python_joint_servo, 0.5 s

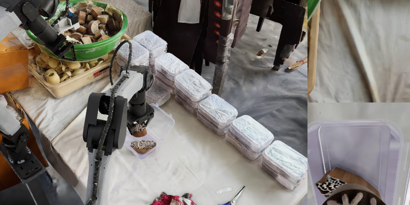R joints 32 124 109 -75 0 -54, 355 -10 88, -1 0 -100, 100 -8 -1, 54. L joints 14 78 98 -83 6 11, 281 281 302, 46 0 -89, 2 -100 1, 93. Camera -118 -596 917, 50 53 -68, 73 -68 0
right.servo_j([0.555, 2.168, 1.899, -1.311, -0.006, -0.934])
right.gripper.move(0.054)
left.servo_j([0.239, 1.358, 1.705, -1.445, 0.111, 0.190])
left.gripper.move(0.093)

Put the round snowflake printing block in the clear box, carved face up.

right.servo_j([0.578, 2.188, 1.931, -1.320, 0.013, -0.914])
right.gripper.move(0.013)
